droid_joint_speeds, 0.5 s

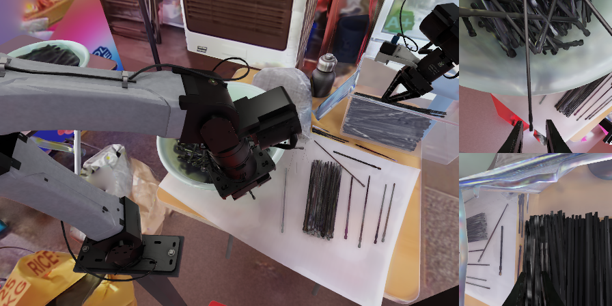R joints 17 118 94 -59 -36 -40, 377 -187 112, -5 59 -80, 85 -40 -35, 16. L joints -72 73 54 -55 -7 -99, 99 158 126, 19 -22 -96, 44 -85 29, 26. Camera -185 172 574, 63 5 -78, 5 -100 -3

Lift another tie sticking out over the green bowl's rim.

[0.06, -0.03, 0.33, -0.30, -0.01, -0.32, 0.82, 0.02, 0.03, -0.05, 0.08, 0.01, 0.01, 0.76]
